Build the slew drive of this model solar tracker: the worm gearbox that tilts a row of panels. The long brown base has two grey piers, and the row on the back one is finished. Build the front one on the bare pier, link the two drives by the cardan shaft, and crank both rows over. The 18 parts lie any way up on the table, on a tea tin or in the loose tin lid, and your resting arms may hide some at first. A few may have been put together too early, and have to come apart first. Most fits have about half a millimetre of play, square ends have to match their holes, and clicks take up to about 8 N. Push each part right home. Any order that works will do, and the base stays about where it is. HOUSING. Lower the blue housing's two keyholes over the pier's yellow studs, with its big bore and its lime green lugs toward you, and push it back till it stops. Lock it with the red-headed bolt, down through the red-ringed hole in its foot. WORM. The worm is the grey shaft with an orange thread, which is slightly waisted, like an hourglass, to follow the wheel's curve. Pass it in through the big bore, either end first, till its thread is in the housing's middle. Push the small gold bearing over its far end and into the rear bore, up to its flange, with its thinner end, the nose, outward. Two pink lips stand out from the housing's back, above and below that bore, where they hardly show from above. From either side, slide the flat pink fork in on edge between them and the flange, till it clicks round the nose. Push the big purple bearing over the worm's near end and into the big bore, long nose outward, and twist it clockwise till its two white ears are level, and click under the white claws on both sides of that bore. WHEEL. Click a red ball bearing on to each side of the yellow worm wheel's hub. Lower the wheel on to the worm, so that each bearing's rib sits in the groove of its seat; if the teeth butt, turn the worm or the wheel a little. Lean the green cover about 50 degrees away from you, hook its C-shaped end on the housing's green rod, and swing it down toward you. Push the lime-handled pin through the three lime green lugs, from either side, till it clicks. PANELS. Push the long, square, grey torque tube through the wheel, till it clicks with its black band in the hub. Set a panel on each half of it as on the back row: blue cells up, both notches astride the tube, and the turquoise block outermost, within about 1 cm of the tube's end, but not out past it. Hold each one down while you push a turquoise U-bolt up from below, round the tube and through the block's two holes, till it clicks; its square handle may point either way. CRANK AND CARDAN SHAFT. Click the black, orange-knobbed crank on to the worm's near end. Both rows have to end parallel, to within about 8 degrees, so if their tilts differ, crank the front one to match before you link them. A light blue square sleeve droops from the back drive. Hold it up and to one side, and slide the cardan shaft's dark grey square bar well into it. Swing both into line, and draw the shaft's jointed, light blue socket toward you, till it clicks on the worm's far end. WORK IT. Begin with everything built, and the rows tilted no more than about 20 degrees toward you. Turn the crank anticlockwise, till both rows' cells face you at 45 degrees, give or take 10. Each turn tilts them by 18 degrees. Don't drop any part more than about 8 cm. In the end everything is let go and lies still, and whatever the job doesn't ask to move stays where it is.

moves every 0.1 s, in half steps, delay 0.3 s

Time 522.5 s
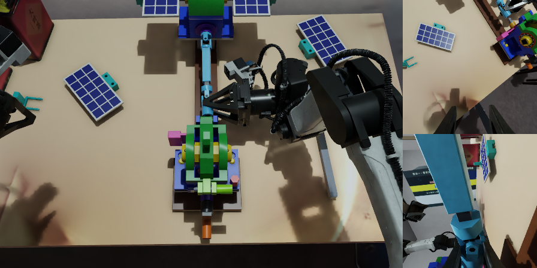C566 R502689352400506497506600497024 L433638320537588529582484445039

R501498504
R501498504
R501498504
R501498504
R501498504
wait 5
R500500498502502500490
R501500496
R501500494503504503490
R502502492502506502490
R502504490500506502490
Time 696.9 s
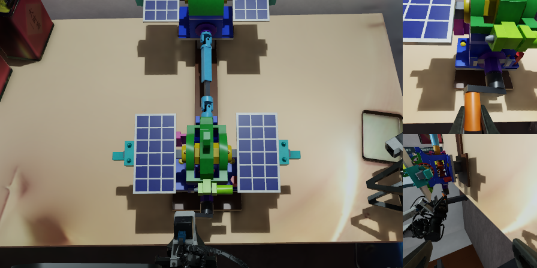C566 R583689303407536498536593494094 L497689287501549587600496501018

L518544502496500509490
L527538500496500509490
L531534499496500509490
L535524500494500509490
L537518498493500511490
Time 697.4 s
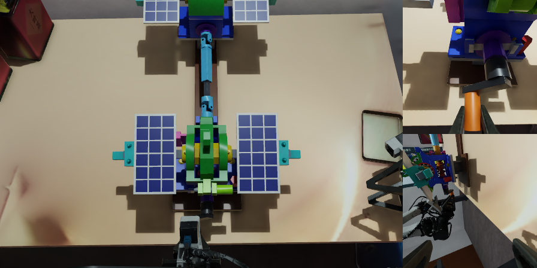C566 R583689303407536498536593494094 L500697287501548588600495502018

L540508497493500511490
L544502498492500508490
L544492496492502506490
L546484496491502504490
L546472496491502502490
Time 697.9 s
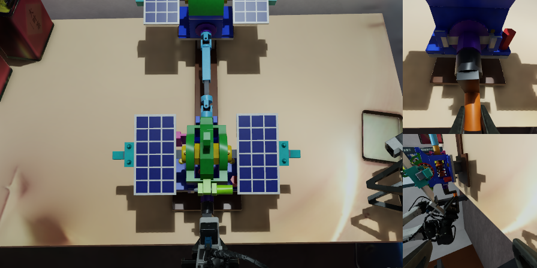C566 R583689303407536498536593494094 L508699288500547589600496502018

L548462497492502500490
L542450495492502498490
L540438495493502496490
L538442496493502494490
L535444498495500493490
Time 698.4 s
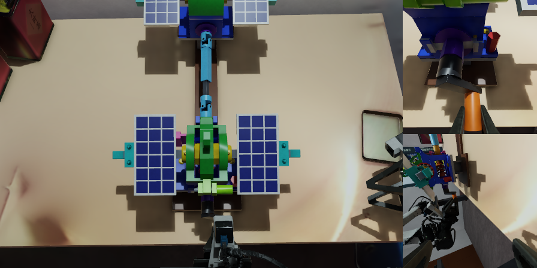C566 R583689303407536498536593494094 L512697288498547588600501502018

L531452499497500493490
L527458498499502494490
L527458500499502494490
L527460500499500494490
L524462501499500494490
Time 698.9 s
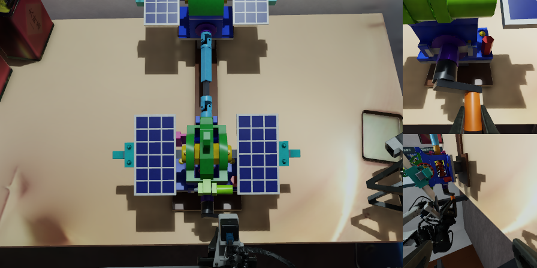C566 R583689303407536498536593494094 L513695287497549587600502502018

L518474500
L514486501
L512494501
L512496501499500494490
L512496501499500494490
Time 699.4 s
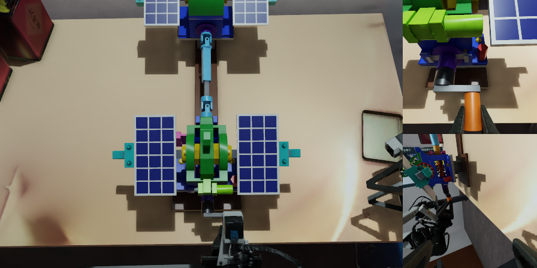C566 R583689303407536498536593494094 L515691287497550587600502502018

L512496501
L510496500
L510496500
L508496500
L508496500
L508496500
L508498500
L508498500
L506498501
L506498501
L506498501
L506498499
L506498499
L506498501
L506498501
L502482500
L498466500
L487454501
L475448501
